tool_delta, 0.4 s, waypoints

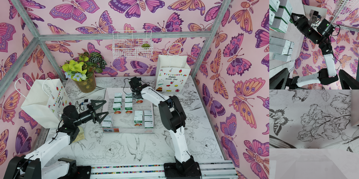R 32 838 619, 5 84 54, 100 -5 0, 50. L -170 684 415, 84 9 54, 0 -98 18, 92. Camera 919, -1 78 62, 100 1 0

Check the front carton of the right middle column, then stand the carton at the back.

R501500500501501501513 L500500500500500500501
